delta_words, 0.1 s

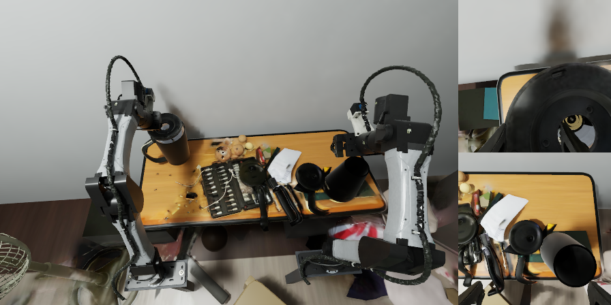R 348 612 407, -4 88 48, 100 0 8, 93. L -306 696 579, 1 86 50, 100 2 -5, 49. Camera 923, -2 84 54, 100 3 0

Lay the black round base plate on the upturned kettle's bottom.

R right 0 L up 1 away 6 tipaway 1 ccw 1 tipright 1 close 43
